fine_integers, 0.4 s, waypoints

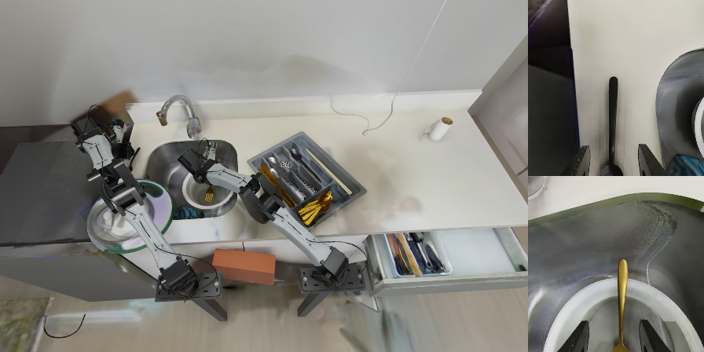R 494 192 175, 75 -3 -66, -19 -97 -16, 42. L 510 511 258, 53 -7 -84, -11 -99 1, 40. Camera -196 -1 1122, 55 -3 -84, -5 -100 0
49366,19217,17516,-27741,3689,-12617,4220,50958,51061,25820,29694,-1537,8667,4002

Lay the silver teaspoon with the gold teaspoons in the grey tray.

49165,19263,16033,-27820,3720,-12859,4186,51124,51121,25914,29667,-1561,8740,3982
